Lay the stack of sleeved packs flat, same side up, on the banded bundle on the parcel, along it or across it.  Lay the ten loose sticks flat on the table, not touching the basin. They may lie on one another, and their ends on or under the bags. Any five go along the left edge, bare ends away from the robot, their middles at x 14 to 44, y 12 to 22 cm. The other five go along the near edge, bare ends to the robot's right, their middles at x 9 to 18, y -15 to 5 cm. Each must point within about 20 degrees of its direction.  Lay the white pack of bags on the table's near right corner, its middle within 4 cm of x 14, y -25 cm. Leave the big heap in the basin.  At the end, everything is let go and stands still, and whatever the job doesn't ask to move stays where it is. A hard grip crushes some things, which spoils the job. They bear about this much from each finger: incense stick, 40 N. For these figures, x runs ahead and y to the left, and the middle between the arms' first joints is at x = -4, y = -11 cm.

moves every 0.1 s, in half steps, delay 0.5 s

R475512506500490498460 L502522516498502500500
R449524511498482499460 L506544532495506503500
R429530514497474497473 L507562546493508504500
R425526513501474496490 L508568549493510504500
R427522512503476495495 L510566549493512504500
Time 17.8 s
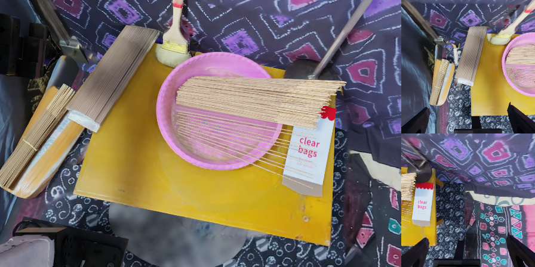C572 R612590276508588547598501481092 L438591311509588547598501479092

R427524512501476496500 L512564548495514505500
R427526514501478496500 L512564548495514505500
R427528514499478496500 L514566546493514506500
R429528512499478496500 L514566548493514506500
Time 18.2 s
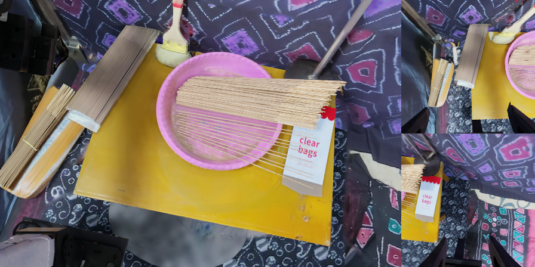C572 R605595278503590544600501491048 L438597315509589544598501478092

R429528514500478498500 L512566548493514504500
R430532516499476496500 L512566548493514504500
R428534516497476497500 L512566548495516505500
R428538518497476497500 L515566550495516505500
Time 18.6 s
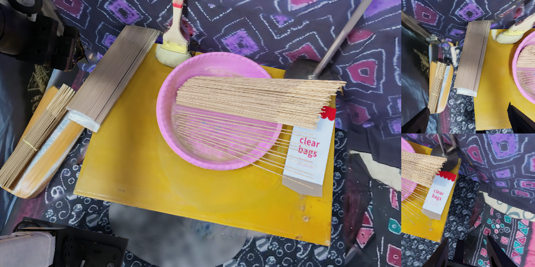C572 R590601281497590544599498511043 L439610323510592539596501473092

R428538518497476497500 L514568548493516506500
R428538516495476497500 L515568550493514504500
R426538517495476497500 L514564554495514505500
R424538517497474495500 L516558554499514504500
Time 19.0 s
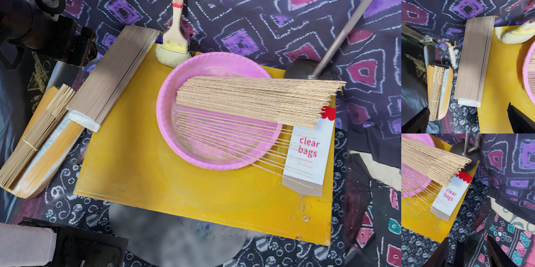C572 R579605283492590543597497524043 L440620330510594534595501469092

R424538517497472495500 L518552555501514504500
R426538517497472495500 L523552544503512503500
R426536517499472496500 L527556534503508503500
R422532519499470496500 L522534521502506501500
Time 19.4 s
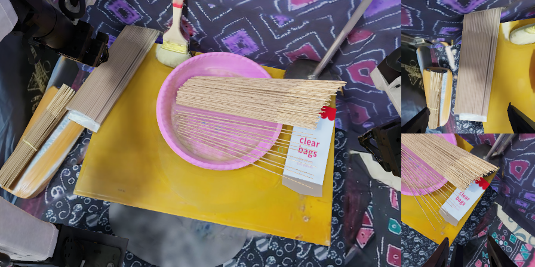C572 R565611286486591539591496541043 L441635338509596526593501463092

R420530520499468496500 L514522505
R419526522501468498500 L507510504
R416518525504468499500 L505504505
R416514525504468501500 L505504505
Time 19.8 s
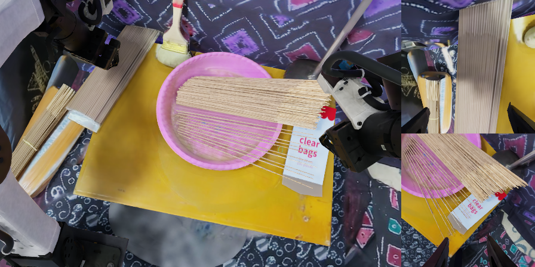C572 R552618289483593534584496554043 L443647343509597522591501458092

R412516526502466501500 L506504507
R411518524502466501500 L505504505
R409520523500466502500 L505504503
R432508517503474503500 L502502501
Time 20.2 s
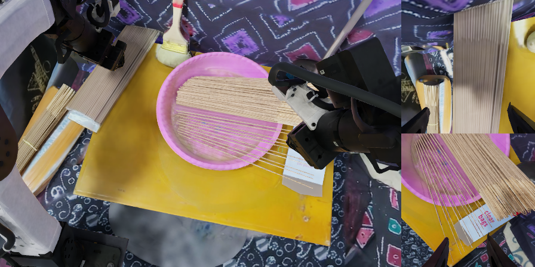C572 R541626291482594528575495566043 L445650344509597522590502457092

R439510513501476506500
R443510512501476506500
R439512513501476506500
R452508508501480504500
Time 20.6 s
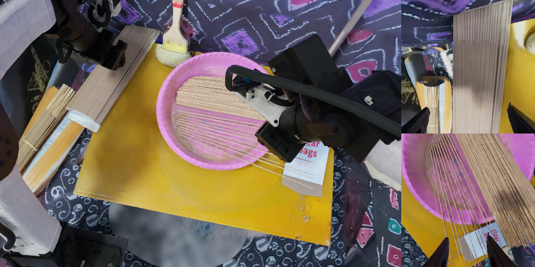C572 R529632294480595523563494577043 L445650345509597522590502457092

R462510505501482504500
R468508504501484506500
R469510501501484504500
R471512499499486504500
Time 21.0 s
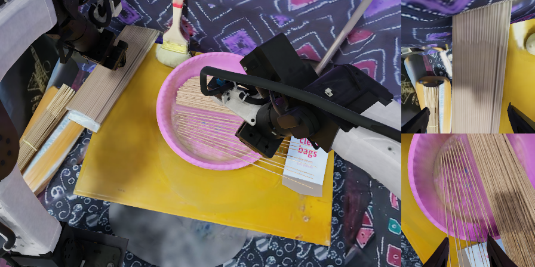C572 R522635296479596521556494583043 L445650345509597522590502457092

R473514499499486504500
R473512501499486504500
R475514498499486502500
R475514498497488503500
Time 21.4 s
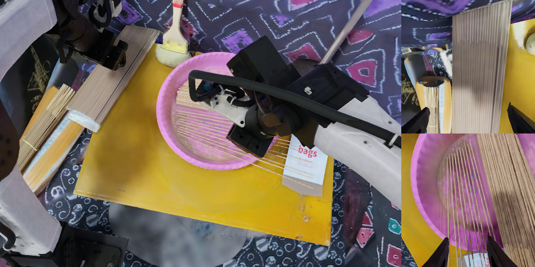C572 R518639296479596518549495587043 L445650345509597522590502457092

R477508500499490504500
R478500501500492506500
R480494501501494506500
R480494501501494506500
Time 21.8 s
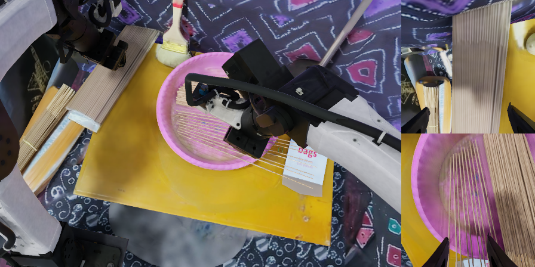C572 R517641296478596516545495589043 L445650345509597522590502457092

R480494503501494506500
R480494503501494506500
R482494502501496506500
R488496501
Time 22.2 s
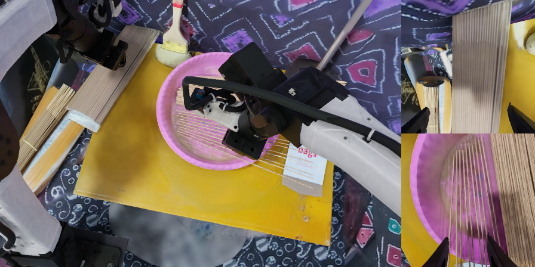C572 R516644296479597514542496591043 L445650345509597522590502457092

R494498501
R497498503
hold
hold
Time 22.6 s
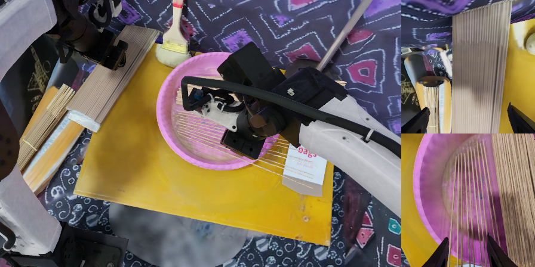C572 R515643296478597514541496591043 L445650345509597522590502457092

hold
hold
R497518497498502499500 L507518496498500500500
R492536494 L515534494
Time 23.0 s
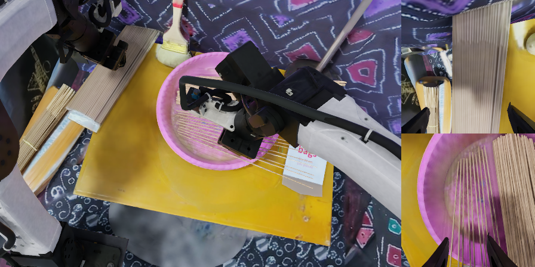C572 R514643296476596514540497592043 L445650345509597522590502457092

R491550490495502495500 L517548485492500502500
R499558480490504492500 L514550482490498500500
R507552480489504490500 L507534488492496502500
R514546482489506490500 L501528489492496502500
R515538486491506490500 L500524490494496501500
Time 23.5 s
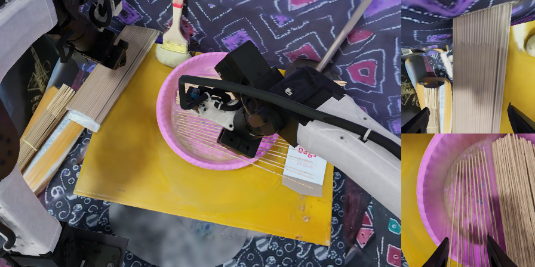C572 R513643297475596515540496592043 L446651346509597523590502456092

R515538486491506490500 L498524490492496500500
R516534488492506492500 L498518490494496500500
R516530488494506491500 L498516492494496501500
R516530488494506491500 L498514492494496501500
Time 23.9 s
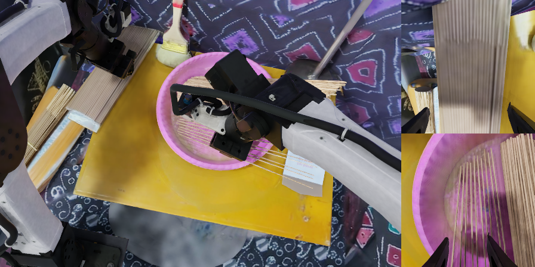C572 R510648296476596513538497592043 L448658344509598520589501455092

R517534487492506492500 L498518492494496501500
R517538487491504490500 L498520492494496501500
R517530487494504491500 L498514492494496500500
R516524488494504493500 L499508494
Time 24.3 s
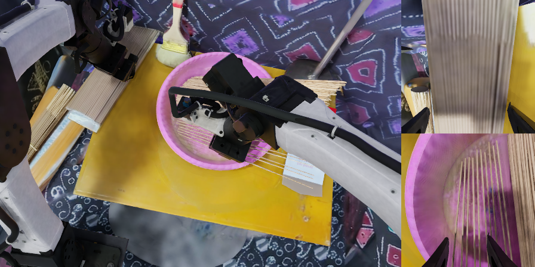C572 R511652295477597511539499592043 L448661343508598517589501455092

R516516488496504493500 L499506494
R516516490496504493500 L499506494
R516516490496504493500 L499506494
R516516490496504493500 L499506494
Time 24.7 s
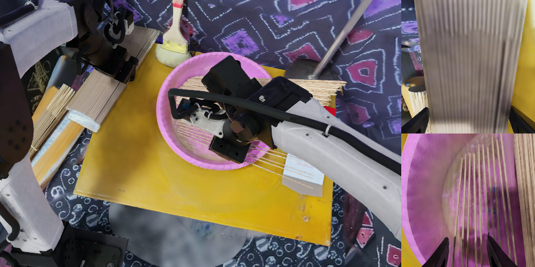C572 R511655295479597509539500592043 L448663343507599515589500455092

R514514490497504495500 L499506494
R511510493497504497500 L499506494
R507504496 L499506494
L499506494
L499506494
L499506494
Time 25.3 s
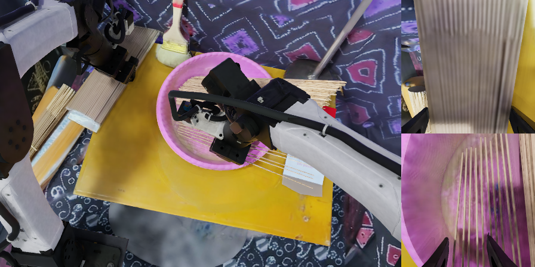C572 R512656294480598508539500592043 L448663343507599515589500455092

L499506494
R500498502502500500495 L499506494496496501495
R500498502502500500495 L499506494496496501495
R499498502500500500492 L499506494496496501492
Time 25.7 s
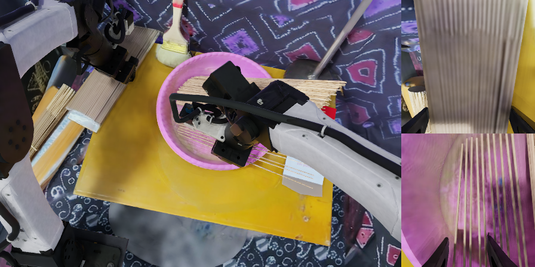C572 R513657294482598507541501591043 L448663343507599515589500455092

R498496500500500500492 L499506494498498500492
R498496500500500500492 L497506497498498500492
R498496500500500500492 L497506495498498500495
R498496500500500502492 L497506497498498500495
R497496503500500502492 L497506497498498500506
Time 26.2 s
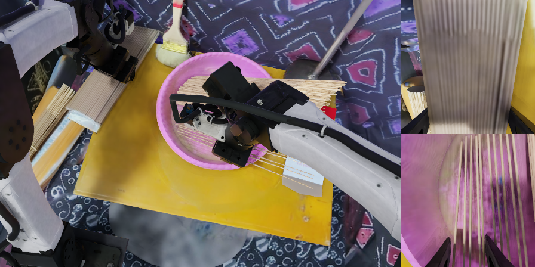C572 R513658294482598507541501591037 L448663343508599515589500455086

R497496503500500502492 L497506497
R497496503500500502492 L497506497
R497496503500500502492 L497506497
R497496503500500502494 L497506497
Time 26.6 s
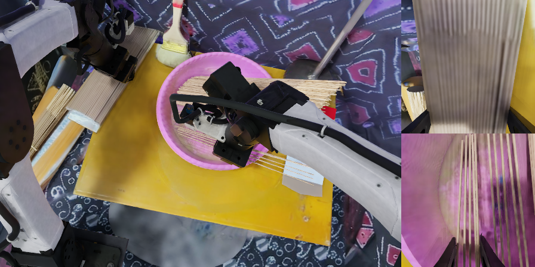C572 R513658293483598507541501591025 L448663343508599515590500455084

R497496503 L497506497
R497496503 L497506497
R497496503 L497506497
R495476503505498505500 L496482499504498499500
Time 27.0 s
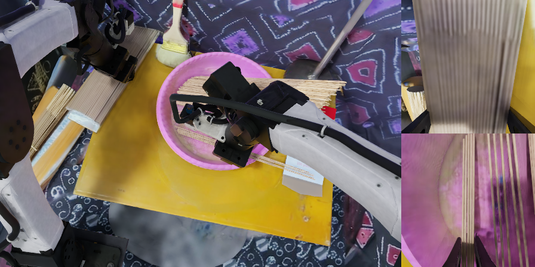C572 R513658293483598507541501591013 L448663343508599515590500455084

R493456506511498510500 L495460503508498498500
R496440499514498521500 L472444495508500498500
R497424495517498533500 L448426488508500498500
R498424474514498538500 L426428484510500498500
R498438459512496538500 L415432488514502499500
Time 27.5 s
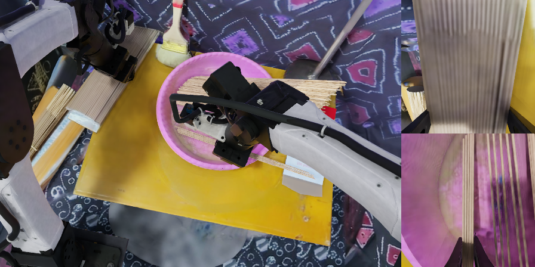C572 R513657294482598507541501591012 L448663343508599515590500455084

R493466438502488524500 L418444486516508498500
R486484421497482513500 L423452482514510499500
R477496417497480505500 L425456482514512497500
R469502409499478502500 L426454486516512496500
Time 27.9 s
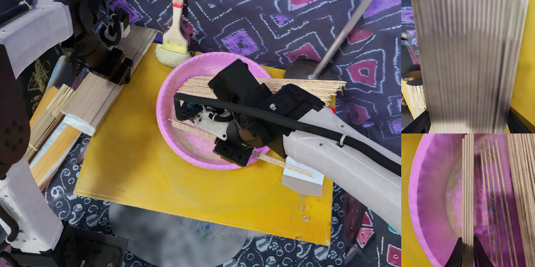C572 R511650294472595515541498591011 L444662340507599511590498457084

R470504413499476504500 L426454484516512496500
R475508418501478504500 L426454484516514498500
R482526430500482502500 L426456484516514498500
R485544440500488502500 L426458484514514499500
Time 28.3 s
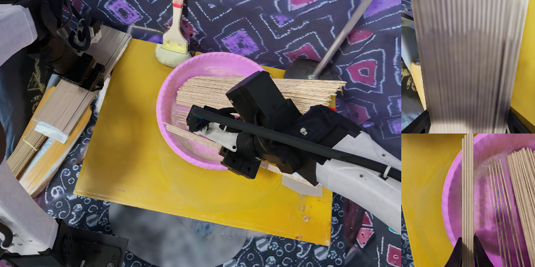C572 R509644287460590516536500593011 L430661335506599510591499459084

R496564458498494500500 L426466486514512499500
R507576469 L426472486514512499500
R512578481 L433488486514512499500
R514584480494500493500 L436504483512514499500
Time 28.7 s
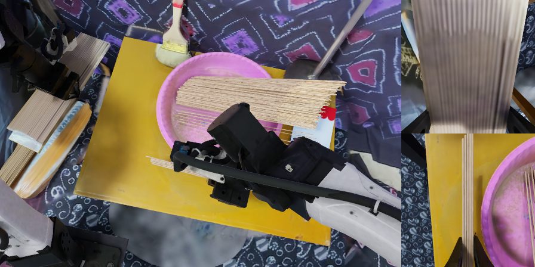C572 R504645275458590511526500597011 L418662330506599509591498459084

R516566480494500493500 L446526489512512499500
R514544480494500493500 L453542493512512497500
R511526485495500495500 L467556492507510496500
R509520487 L476558494507510496500
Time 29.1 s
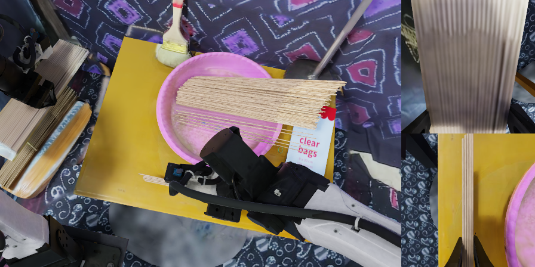C572 R500653270454588511521498598011 L404662325507599509591497458084

R509520487 L479558499510508498500
R509520487 L480560501510508498500
R509520487 L486532503510506498500
R506514490 L489528505509506496500
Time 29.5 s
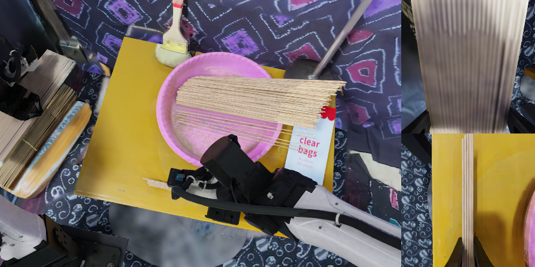C572 R501660269455589510521499598011 L395670321506599510590499457084

R503506495 L488524511512506497500
L487530514512504497500
L491516506508504498500
L492510510510504498500
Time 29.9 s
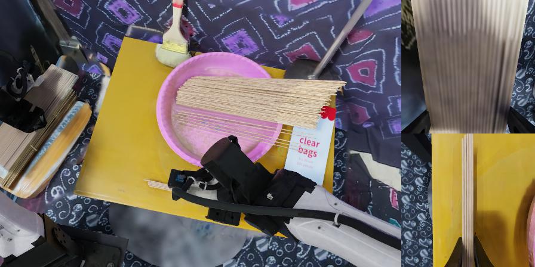C572 R502661268455589509521500598011 L392683319507599509589498455084

L491504515510504500500
L491506515510504500500
L493506512510504498500
L491504513510504498500
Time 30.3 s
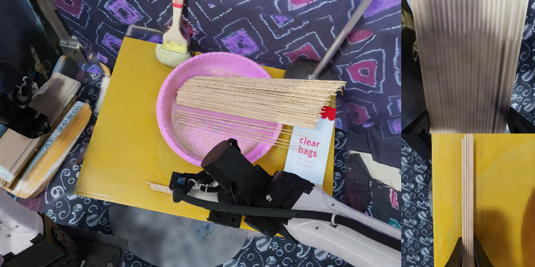C572 R502663267456590509521501598011 L391690318508599509589497455084

L491502515510504500500
L491500515510504500500
L491500515510504500500
L493496512510504498500
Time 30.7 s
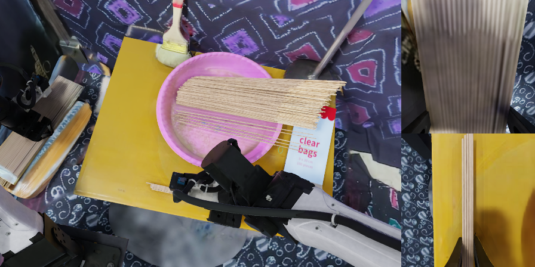C572 R502663267456590509521501598011 L391694318508599509589497455084

L492494510508502498500
L492490510508502498500
L492490510508502498500
L492490510508502498500
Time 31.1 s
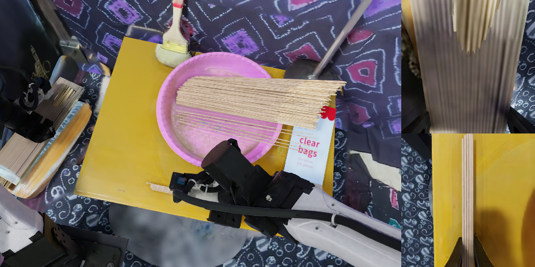C572 R502663267456590508521501598011 L391697318507599510589498454084

L492490510508502498500
L494490510508502498500
L494490510508502500500
L494490510506502500500
L494492510
L494492510
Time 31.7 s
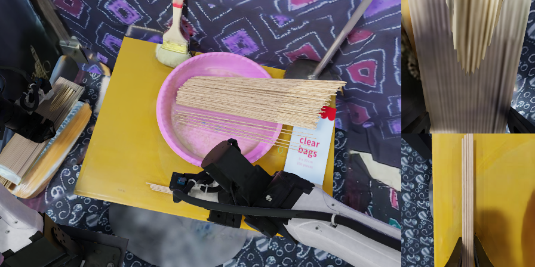C572 R502663267456590508521501598011 L391698318508599510589498454084

L496492507
L499492504
L501492504
R500500500502500500519 L499492504502500500514
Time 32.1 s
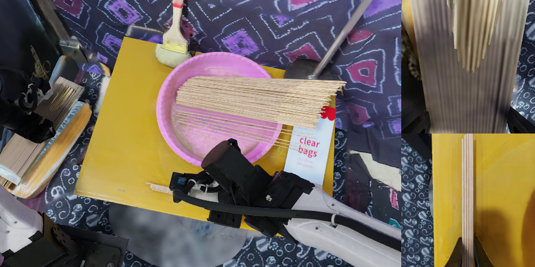C572 R502663267456590508521501598011 L390698319509599512589497454084

R500500500502500500519 L499492504502500500508
R500500500500500500510 L499492504502500501505
L497494503
L497494503
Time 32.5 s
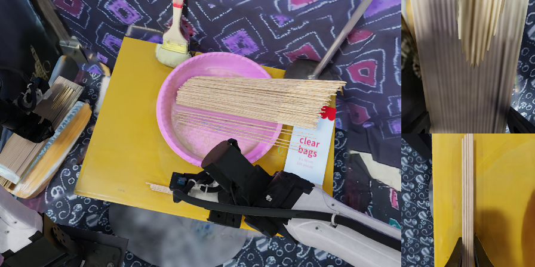C572 R502663267456590508521501598011 L390698319509599513589498453084

L497494503
R495478503503500505500 L500478515505500505500
R491456506507500511500 L501464527510500506500
R497426505507500511540 L508436525508500506500
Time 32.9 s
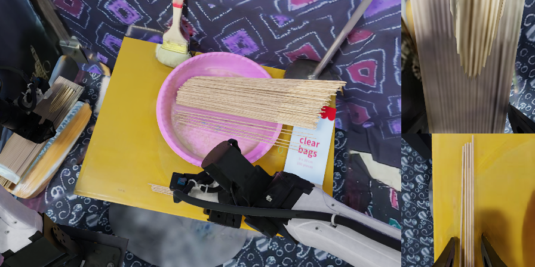C572 R502663267456590508521501598029 L390697319510599513588498453091

R505400503506500509540 L515418517505500505500
R512414505506510507540 L533414508504502499500
R508432516509520510523 L546422501503504497500
R515454517506530509511 L556432494500504494500
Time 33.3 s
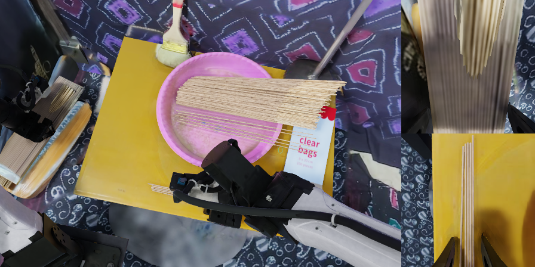C572 R502662267456589509521501598029 L390695320508599515588499453091

R520474514505526503500 L549456492498504492500
R529484509504530501500 L550456494500504492500
R537488509504532501500 L555454490500504490500
R543484508504536501500 L565442490501506489500
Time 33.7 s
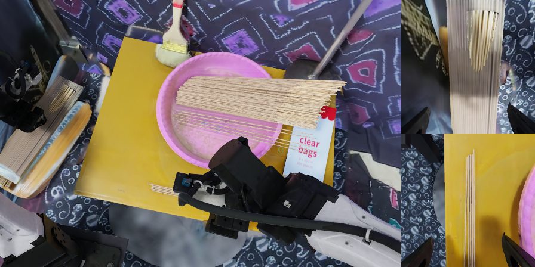C572 R504652266454588511522500598085 L390681323505598521588505453091

R532484511504530501500 L553456497502504491500
R536484512504532501500 L556458494502504491500
R544486510504536501500 L567462487500504490500
R546486509504538501500 L571460486500506490500
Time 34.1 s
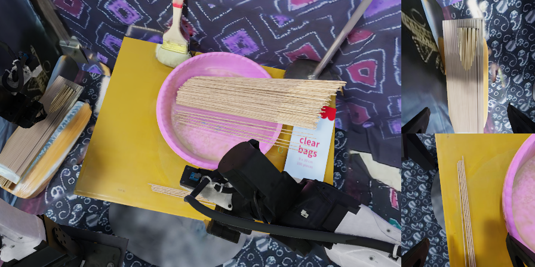C572 R507648266453587517533499594091 L396671322508597522587504450091

R550482510506544500500 L576458489500512490460
R556482511506548500500 L580462488498518490460
R548486509504540499500 L567476489496516493475
R551486508504542499500 L569478489499522494494
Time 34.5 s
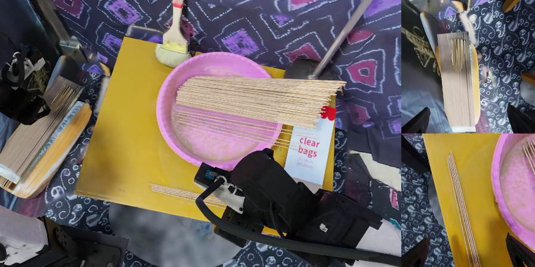C572 R512647265455586523546499589091 L403662322511596524585503448091

R559488506504546499500 L575478485497528497500
R550492504504540499500 L565484486495524497500
R551486508506542500500 L569486487497528497500
R559488506506548499500 L575488485496532499500
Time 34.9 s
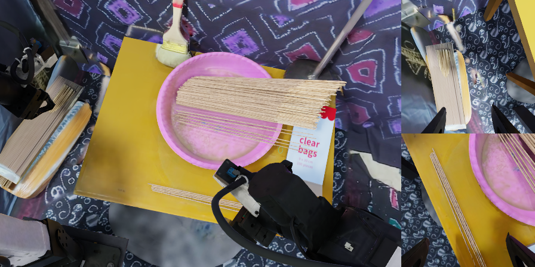C572 R519645265460585533562499579091 L414654320516596524581501441050

R571486505506554499500 L591484483496538499500
R572482507506558500500 L593482483498538499500
R574482508508560500500 L591480485498538499500
R574482508509560502500 L591478485500538498500
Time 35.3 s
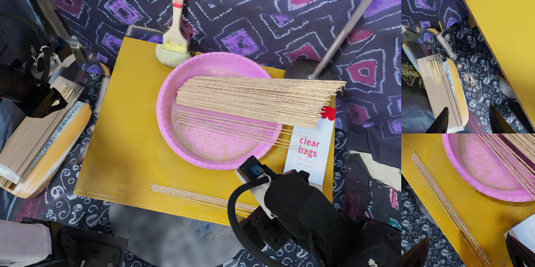C572 R525643265465585540574499568091 L423649319520595523574501433046

R576482508509560502500 L590476490500538498500
R576482508509560502500 L589472494502536500500
R578482507508562500500 L590468496502536500500
R578482507510562500500 L592468496502536500500
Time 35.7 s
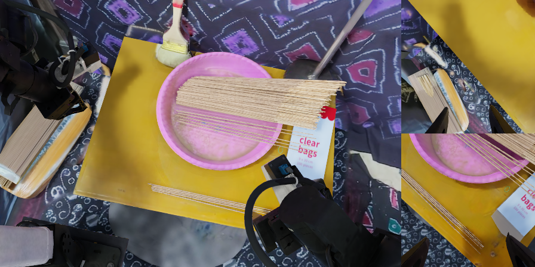C572 R534642264475585546587498550091 L435647316523596518562500421046

R579478509511562501500 L592470496502536500500
R578474514513564503500 L592472496502536500500
R578472514513564503500 L591478494500538500500
R576470514515562502500 L591484492498538500500
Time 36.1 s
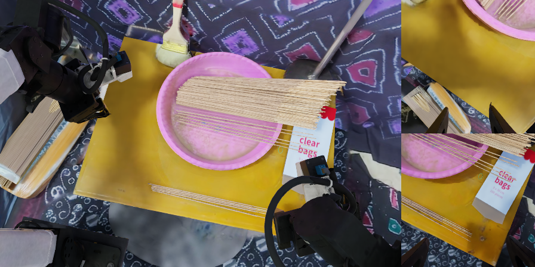C572 R545639262489584552597498523091 L451644312527596511542498409046

R551470516515546502500 L591492492494538501500
R530470519515530502500 L593494491494538501500
R515472519513518501500 L593496493496534499500
R513474517510512500500 L595496491498530499500
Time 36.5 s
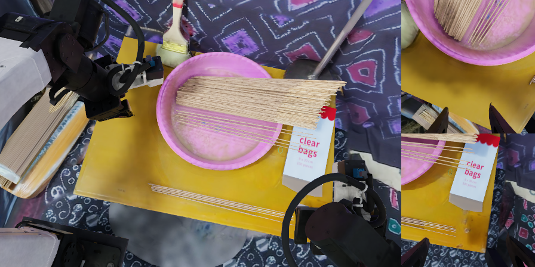C572 R556638261505585553600497495091 L465638311529595508523501403046

R511474518510510500500 L594498489498524499500
R510476516510508498500 L595500491498520499500
R507480513508506498500 L595504491497516497500
R506490509506504499500 L595506491495514497500
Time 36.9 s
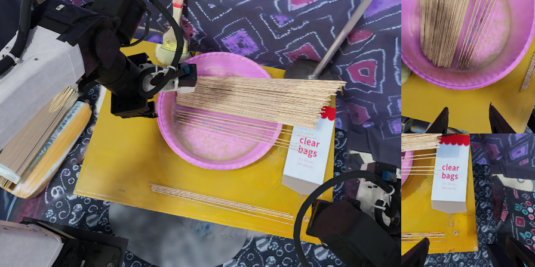C572 R563638260514584553597498477091 L477635309530595503506501400046

R505494505 L597508492497512497500
L599508494499512496500
L599510494499512496500
L600510496499512496500
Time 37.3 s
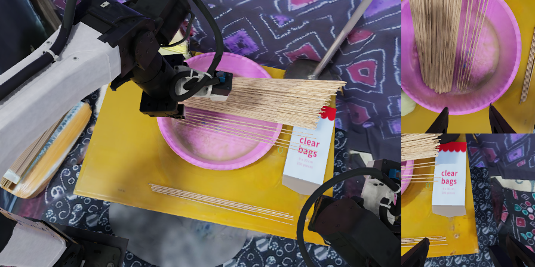C572 R564636262516582555596499473091 L493633307532595500489504401046

L572512498498506499500
L567518496498506499500
L565520494498508499500
L568524493498510499500
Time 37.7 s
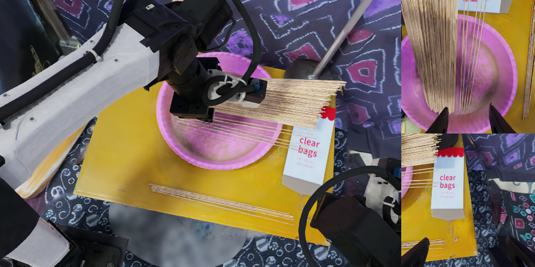C572 R565635262517581556596499472091 L507632306534594498480505402046

L552524493498506499500
L538530495496502501500
L529534493
L528540489493500506500
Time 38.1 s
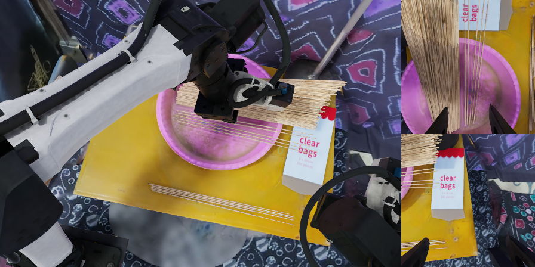C572 R565634263517581556596499472091 L517632305536593498475507403046

L523546486493500506500
L521548486492500508500
L517548487492500508500
L515554484492500510500
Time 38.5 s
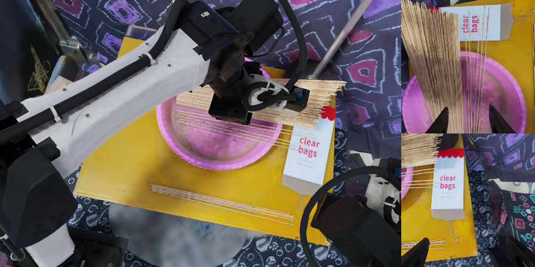C572 R565634263517581556596499471091 L523633305538593498472509404046

L515552486492500510500
L511548485492500510500
L507546488492500510500
L506542490494500508500
